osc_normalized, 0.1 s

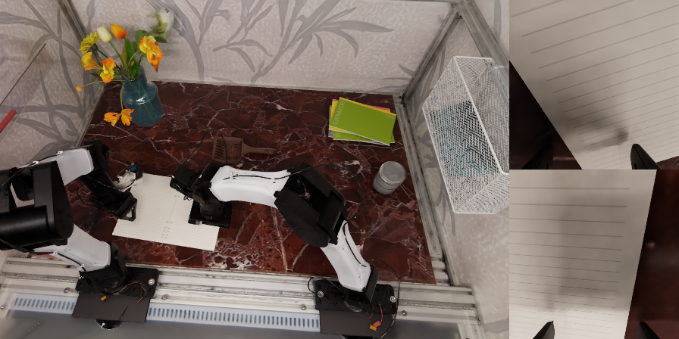R 171 88 25, 0 11 -99, -7 -99 -11, 64. L 184 342 20, -11 -11 -99, -35 -92 15, 62. Camera -162 -43 860, 53 2 -85, 6 -100 2

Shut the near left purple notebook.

[0.000, -0.002, -0.013, 0.000, 0.000, 0.000, -0.33, -0.001, -0.001, -0.007, 0.000, 0.000, 0.000, -0.31]
